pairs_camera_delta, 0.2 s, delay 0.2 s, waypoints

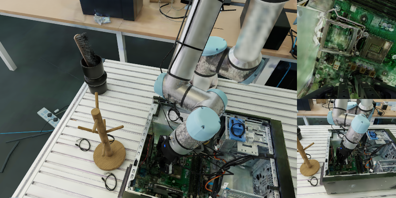R 32 224 737, -35 54 76, 11 83 -55, 17. Camera 742, 0 -64 -77

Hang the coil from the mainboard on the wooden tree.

position x=+2 y=-4 z=-5 rotation rx=-0.1 ry=+0.2 rz=+0.3 grip=-17
